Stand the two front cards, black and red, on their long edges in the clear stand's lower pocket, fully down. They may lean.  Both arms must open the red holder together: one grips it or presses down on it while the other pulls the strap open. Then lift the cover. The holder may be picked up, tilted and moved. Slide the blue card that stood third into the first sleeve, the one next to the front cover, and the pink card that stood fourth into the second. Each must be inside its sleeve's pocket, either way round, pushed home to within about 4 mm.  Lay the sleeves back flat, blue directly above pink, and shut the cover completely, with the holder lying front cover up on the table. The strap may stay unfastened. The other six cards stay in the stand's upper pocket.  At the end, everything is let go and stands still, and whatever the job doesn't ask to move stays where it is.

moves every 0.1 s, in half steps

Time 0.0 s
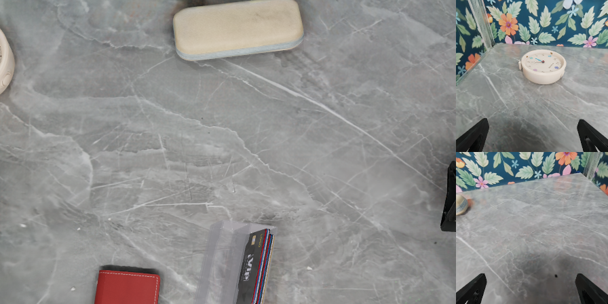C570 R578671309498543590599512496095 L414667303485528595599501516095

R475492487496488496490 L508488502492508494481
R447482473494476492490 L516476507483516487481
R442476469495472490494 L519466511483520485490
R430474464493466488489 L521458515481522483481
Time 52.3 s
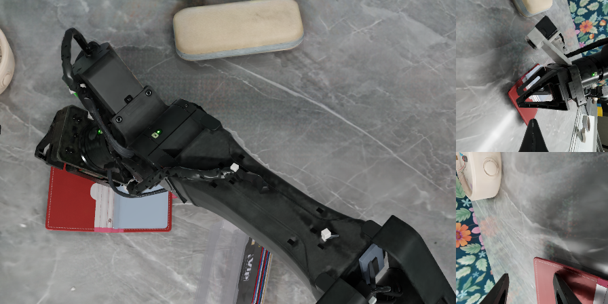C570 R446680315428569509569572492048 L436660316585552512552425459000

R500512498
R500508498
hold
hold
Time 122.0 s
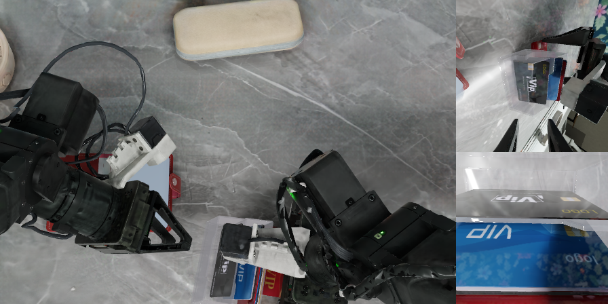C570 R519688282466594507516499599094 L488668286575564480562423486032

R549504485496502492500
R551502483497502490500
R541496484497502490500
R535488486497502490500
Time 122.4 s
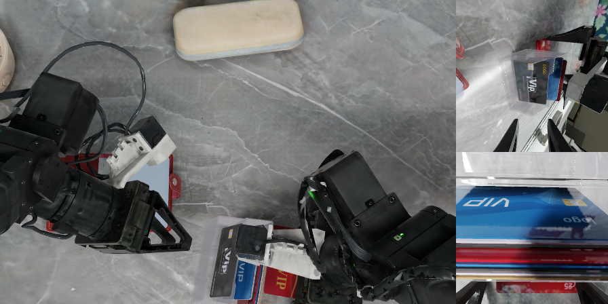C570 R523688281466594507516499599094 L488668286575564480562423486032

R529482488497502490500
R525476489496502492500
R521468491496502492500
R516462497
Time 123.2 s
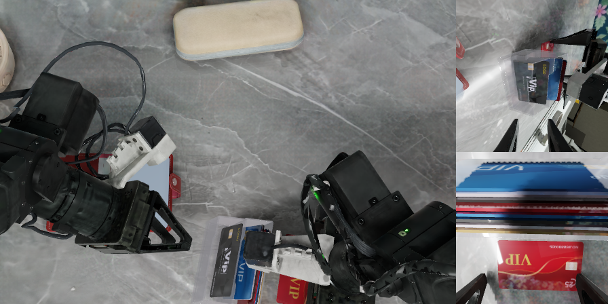C570 R527688278472596502516503599094 L488668286575564480562423486032

R499466514508502502500
R497466514510502505500
R495468518510502505500
R489470521512500507500
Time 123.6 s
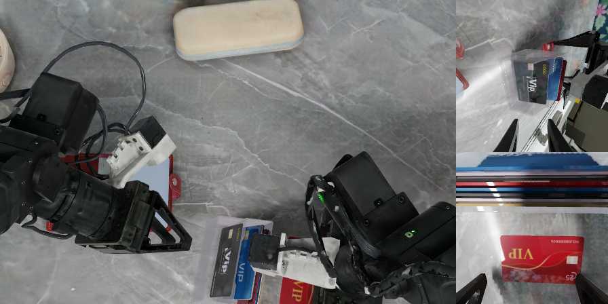C570 R528686277473596501517504599094 L488668286575564480562423486032

R487478521510500507500
R487486517508500506500
R491492514506500504500
R493496510
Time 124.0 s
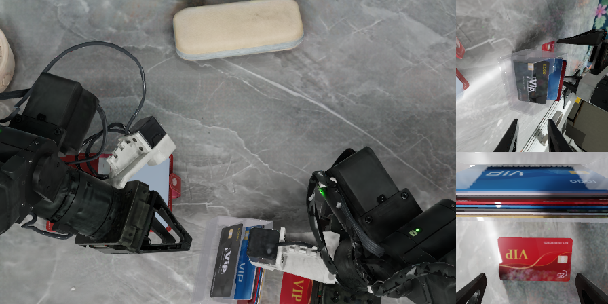C570 R527684279472596503517502599094 L488668286575564480562423486032

R494496508
R496496506
R496498504
hold
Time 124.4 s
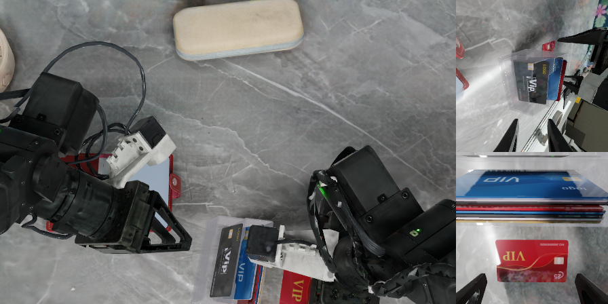C570 R527684280471596505517500599094 L488668286575564480562423486032

hold
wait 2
R500504500
R500508502
R502512504
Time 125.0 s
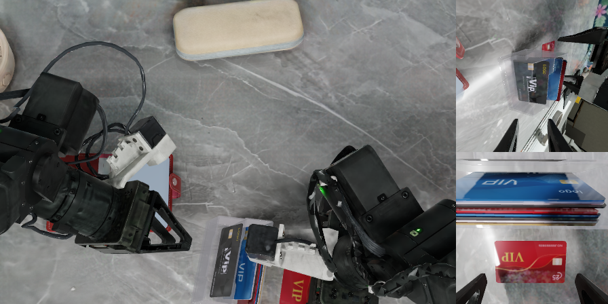C570 R527683280470595506517499599094 L488668286575564480562423486032

R502516504
R504520502
R504526500496502498500
R504526498
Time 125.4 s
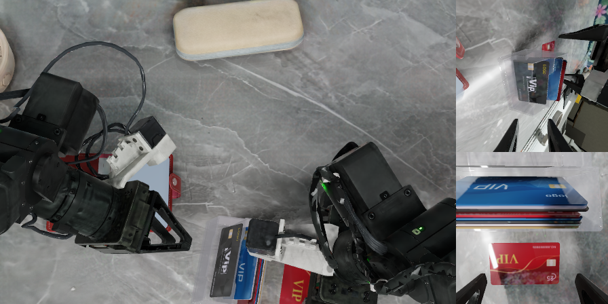C570 R526683282469595508518498598094 L488668286575564480562423486032

R504526494494500496500
R506526492494500496500
R507524490494500496500
R507524490492500496500
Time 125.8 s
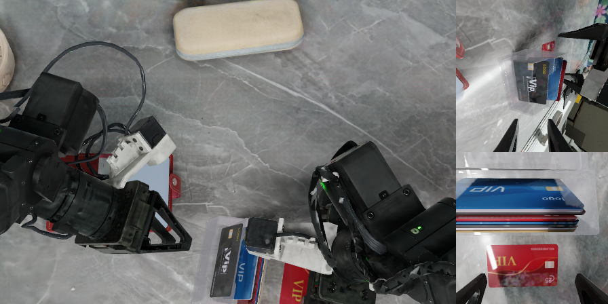C570 R526684282469595508518497598094 L488668286575564480562423486032

R509524490492500496500
R509522488492500496500
R507514490
R504508492
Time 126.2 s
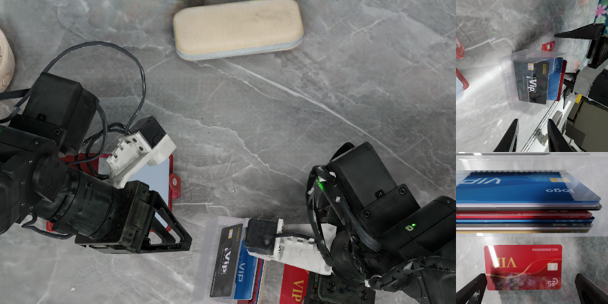C570 R526686282470595506518499598094 L488668286575564480562423486032

R504508492
R502506494
R502506494
hold
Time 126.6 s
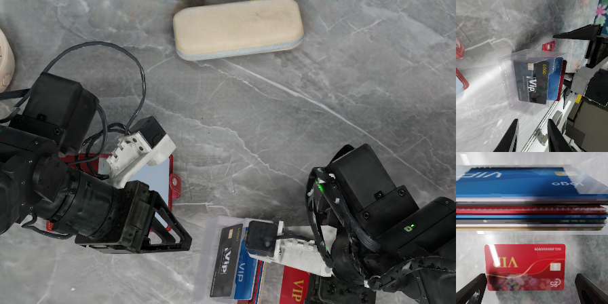C570 R527687281471596505518500598094 L488668286575564480562423486032

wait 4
R498498496
R498498494
R499496490
R497494490
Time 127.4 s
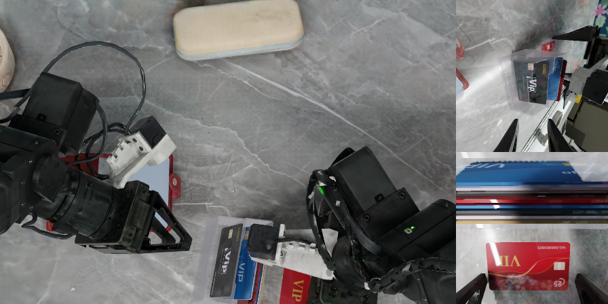C570 R527687280471596504518501598094 L488668286575564480562423486032

R496492492
R496490498
R496492500
R496494500
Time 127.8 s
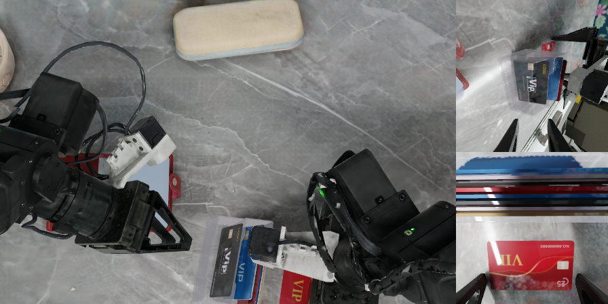C570 R528688280472596504518502598094 L488668286575564480562423486032

R496498500
R496500500
R498504500
R498508498
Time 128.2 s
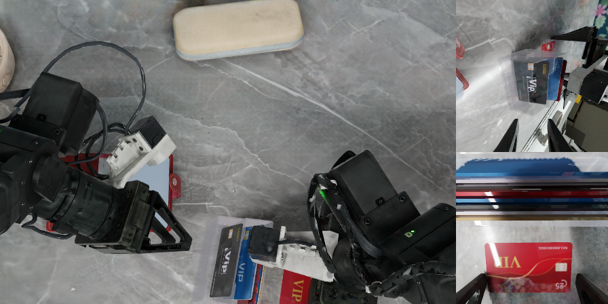C570 R527688280471596505518500598094 L488668286575564480562423486032

R500506496
R500506492
R502506492
R503506490
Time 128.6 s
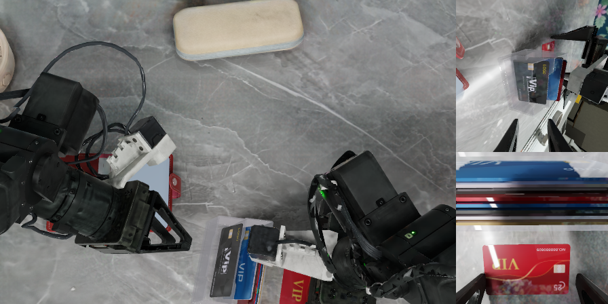C570 R527688281470595506518499598094 L488668286575564480562423486032

R503506490
R501506490
R503506490
R502506492
R502506492
R502506492
R502506492
R502506492
R502506492
R502506492498500498495
R502506492498500498495
R504506492498500498492
R504506492498500498492
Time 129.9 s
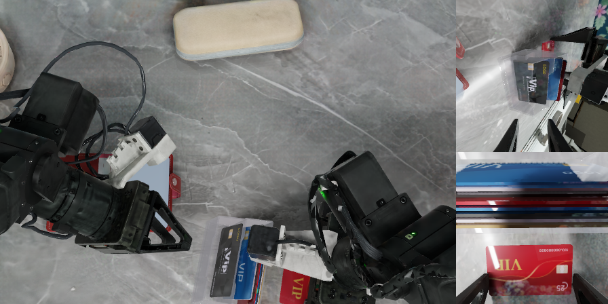C570 R527688281469595506518499598086 L488668286575564480562423486032

R505506490498500498492
R506506492498500496492
R506506492498500496495
R506506492498498496495
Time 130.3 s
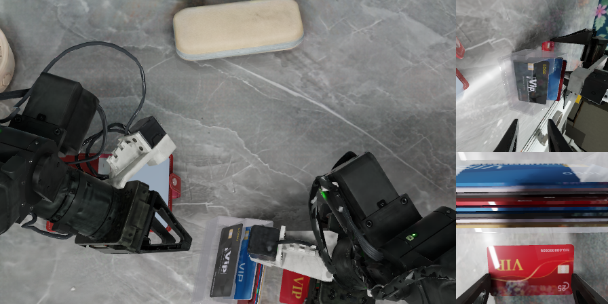C570 R527688281469595506519499598084 L488668286575564480562423486032

R506506492498500496506
R506506492
R506506492
R506506492
R506506492
R506506492
R506506492
R506506492
R506506492
R506506492
R506506492
R506506492
R506506492
R506498492
R506490494
R506484494498498496514
R504476498
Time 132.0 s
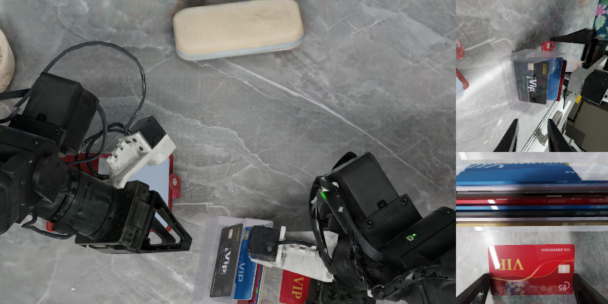C570 R527688280469595506518500598091 L488668286575564480562423486032

R502470500
R502462506502500498495
R499456510
R495450514506500500504
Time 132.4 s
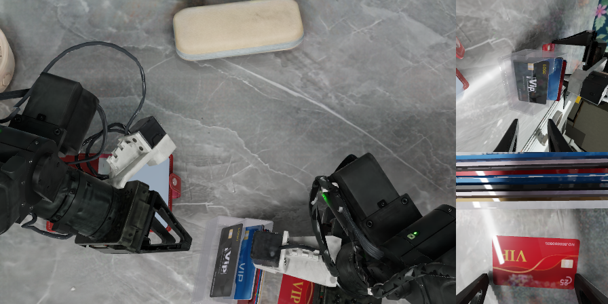C570 R529688278472596501518504598091 L488668286575564480562423486032

R491452520508500502505
R489454523510500505500
R489460523512500505500
R489462523512500505500
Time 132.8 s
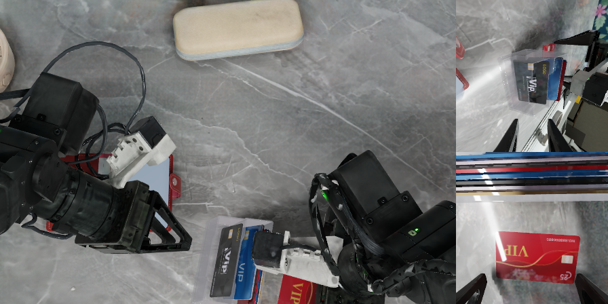C570 R529686277473596500518505598095 L488668286575564480562423486032

R487462525512500507500
R487462525512500507500
R487466523512500507500
R491478516508500504500
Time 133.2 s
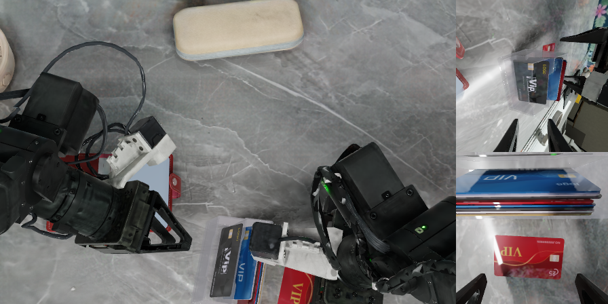C570 R527682280471595505518501598095 L488668286575564480562423486032

R498494506
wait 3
R500508498
R498514496500504500500
R496518494500506500500
R497524490500508498500
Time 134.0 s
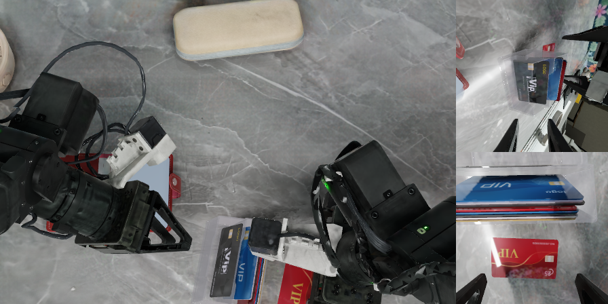C570 R527682281470595507520499598095 L488668286575564480562423486032

R497530486498508498500
R499530484498508498500
R501528488498506500500
R501528490
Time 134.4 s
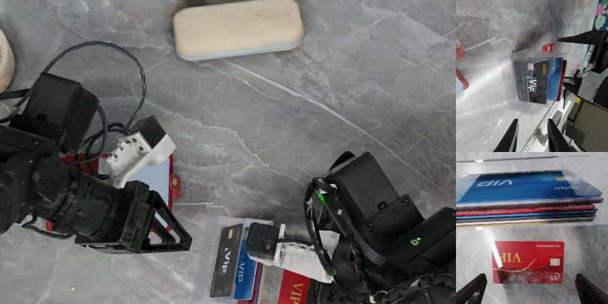C570 R527684280471595508523499597095 L488668286575564480562423486032

R500526492
R500526492
R503528490
R503532488
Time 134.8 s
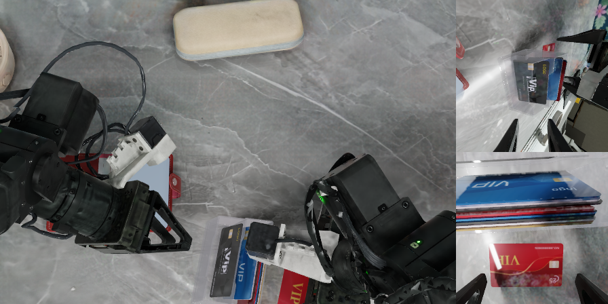C570 R526685280470595509523498597095 L488668286575564480562423486032

R505534488
R505534488494502498500
R505532488494502498500
R505528488494502498500
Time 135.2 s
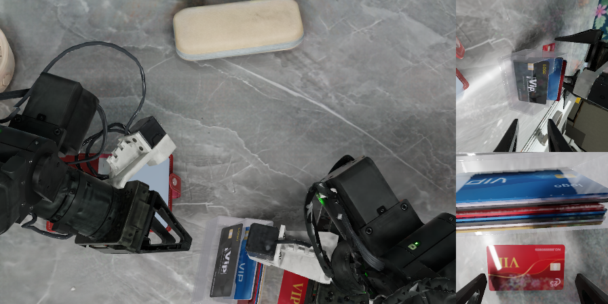C570 R526686280470595509523498597095 L488668286575564480562423486032

R505526488494500498500
R505526488494500498500
R505526488494500496500
R505520488
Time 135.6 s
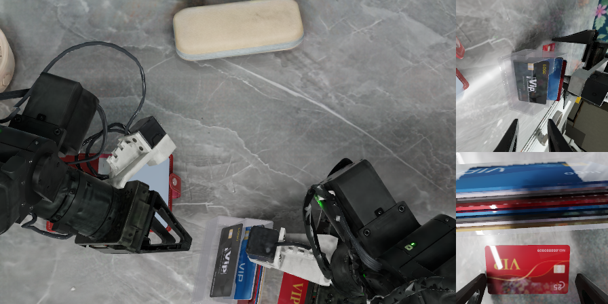C570 R527688279471595508523499597095 L488668286575564480562423486032

R502510492
R500506496
R500506494
R500506494
R500506494
R502506494
R502506494
R502506494
R502506494
R502506494
R502506494
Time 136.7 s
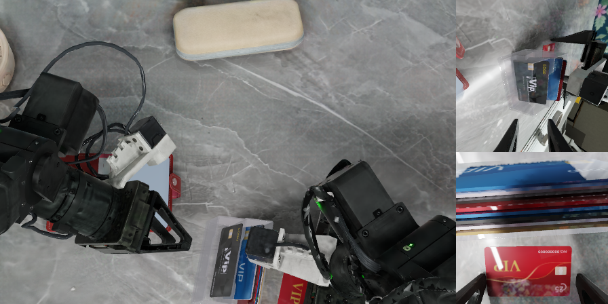C570 R526688279471595508524499597095 L488668286575564480562423486032

R502506494498500498495
R502506494498500498495
R504504496498500498492
R506506496498500498492
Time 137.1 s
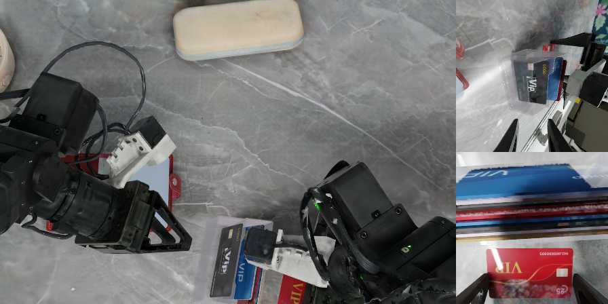C570 R526688279470595508523499597087 L488668286575564480562423486032

R506506496498500498492
R508506496498500498492
R508506496498500498495
R508504496498500498495
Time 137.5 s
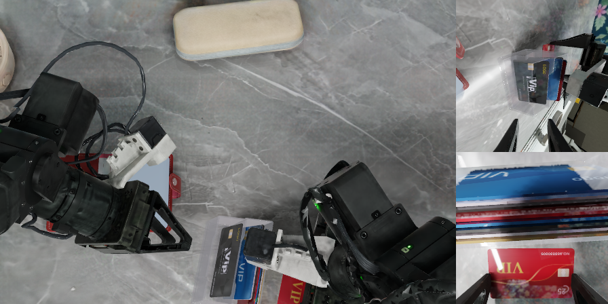C570 R526688279470595508523499597084 L488668286575564480562423486032

R508506496498500498506
R508504496
R508506496
R508506496
R508504496
R508506496
R508506496
R508504496
R508504496
R508504496
R508504496
R508506496
R508504496
R508498496
R508490496
R508484496
R508476498
R506468500
R506462502
R504454504
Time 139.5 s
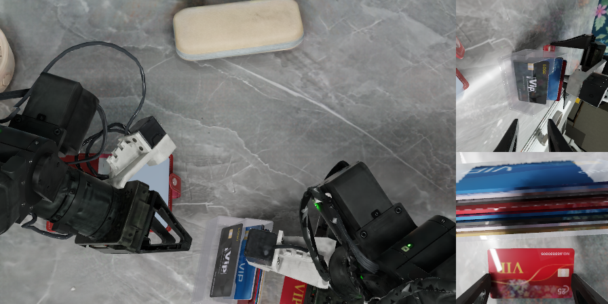C570 R527688278471596506523501597084 L488668286575564480562423486032

R502450506
R499450510
R495454516508502504500
R491454522510502507500
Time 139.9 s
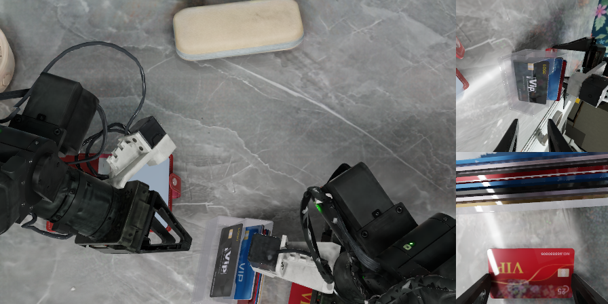C570 R528687276474597502523504597084 L488668286575564480562423486032

R489456523510500507500
R489456523510500509500
R487456525512500509500
R487462523512500509500
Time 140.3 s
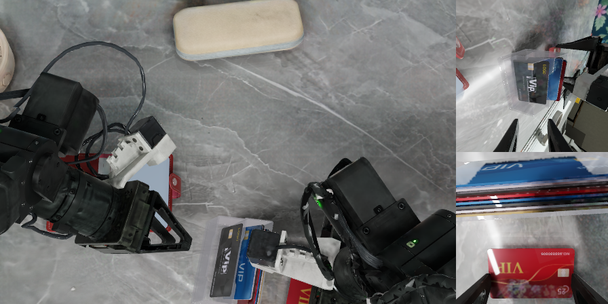C570 R527684277473596505523502597084 L488668286575564480562423486032

R491474514508500506500
R498490506
hold
hold
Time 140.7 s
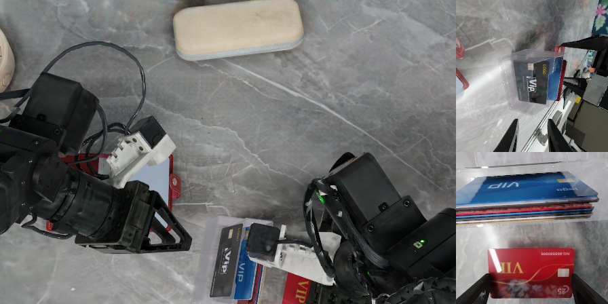C570 R527682278471596507523500597084 L488668286575564480562423486032

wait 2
R498490500501498512500 L514490499500498498500
R496480502505498524500 L526480495498494496500
R496470502506496534500 L539472492498492492500
R494470496508496539500 L547464489499490490500
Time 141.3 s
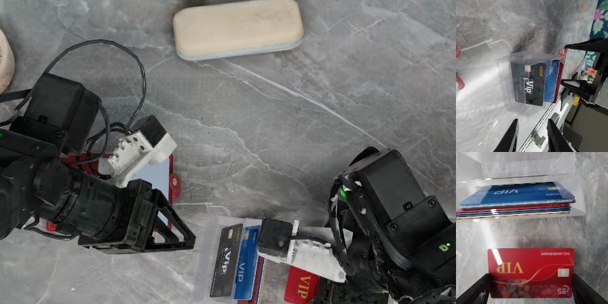C570 R527679279464593509524500597084 L489667286575563482562423489032

R488474493506494540500 L553462489499490488500
R484476493506492542500 L553464491499490486500
R478476495508492543500 L554468493499492488495
R476476495508492543500 L558472493499492488495
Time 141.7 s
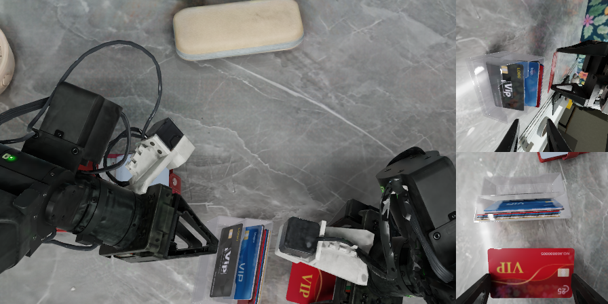C570 R526674279446583512522501598084 L497663284578560485560420492029

R472476492508492541500 L560476493499494490495
R474478495508492539500 L556482493500496492500
R476482497508494535500 L548484495500498494500
R480488499507496524500 L534488498
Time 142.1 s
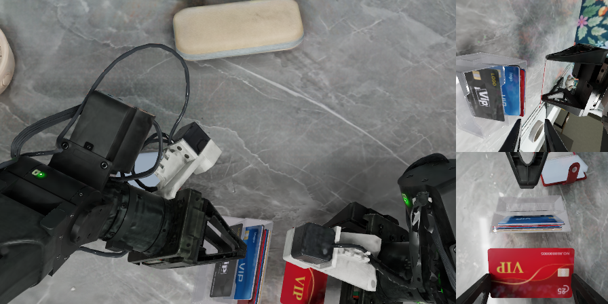C570 R524671278433573513519501598084 L504661282580558485558419494025

R482488499505496522500 L528490500
R484488499503498520500 L526492501
R488492495501498518500 L528494502
R490492495501498518500 L528494502506500498500
